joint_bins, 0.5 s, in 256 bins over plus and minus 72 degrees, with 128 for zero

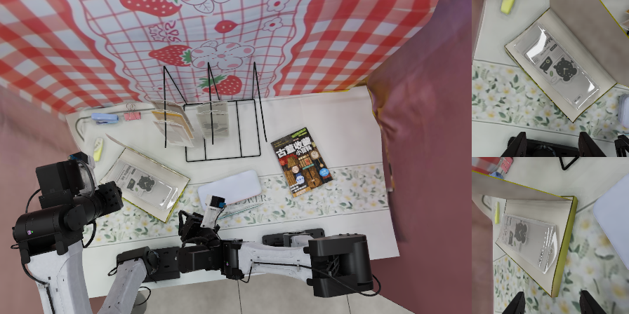R joints 86 80 34 -3 38 102, 125 84 90, 65 48 -60, -21 -64 -74, 47. L joints 7 62 73 -85 0 -6, 194 253 230, 28 4 -96, 21 -98 2, 45. Camera 101 -53 910, 22 -3 -98, -12 -99 0

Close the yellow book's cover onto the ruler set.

99 64 129 58 98 56 153 117 171 156 124 130 119 0
